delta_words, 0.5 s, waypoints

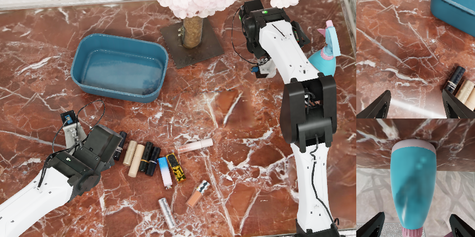R 330 1033 620, 81 58 13, -16 0 99, 87. L -225 1065 376, -23 81 53, 93 3 36, 77. Camera 1149, 0 92 40, 100 0 0

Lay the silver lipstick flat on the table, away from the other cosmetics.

R left 7 up 1 near 6 cw 1 tipleft 1 open 1 L right 70 down 4 near 54 tipnear 15 ccw 2 tipright 5 close 26
